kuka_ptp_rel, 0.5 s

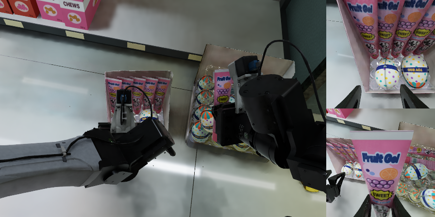R joints 43 55 56 -46 20 25, 244 -163 235, 71 21 -67, 20 -98 -8, 28. L joints -62 99 58 -23 -44 -51, 279 38 88, 76 5 -65, 2 -100 -4, 58. Camera -29 11 700, 51 -10 -86, -4 -99 10

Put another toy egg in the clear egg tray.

R: GRIP(23.1)
L: PTP_REL {A1 -0.59, A2 3.44, A3 3.70, A4 -4.38, A5 -0.77, A6 -5.35}
L: GRIP(58.1)
